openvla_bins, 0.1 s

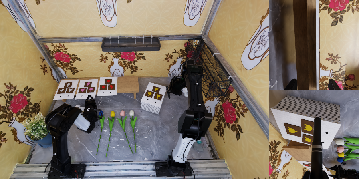R 214 8 811, -34 36 87, -28 84 -46, 15. L -328 69 967, -32 -69 65, 0 -68 -73, 45. Camera 878, -2 -64 -76

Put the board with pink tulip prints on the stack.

128 128 128 128 128 128 0 128 128 128 128 128 128 122
